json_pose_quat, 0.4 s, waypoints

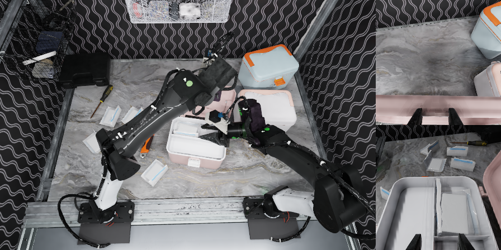R 248 -58 168, 17 89 -43, 98 -19 -1, 38. L 363 -60 295, 71 -13 -69, -19 -98 -1, 31. Camera -99 17 897, 46 -2 -89, -3 -100 1
{"right": {"position": [0.248, -0.058, 0.168], "rotation": [0.345, -0.654, -0.534, -0.409], "gripper": 0.038}, "left": {"position": [0.363, -0.060, 0.295], "rotation": [0.033, 0.916, -0.088, 0.391], "gripper": 0.031}}

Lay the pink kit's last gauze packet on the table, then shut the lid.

{"right": {"position": [0.256, -0.013, 0.142], "rotation": [0.344, -0.655, -0.534, -0.409], "gripper": 0.039}, "left": {"rotation": [0.033, 0.916, -0.089, 0.391], "gripper": 0.027}}
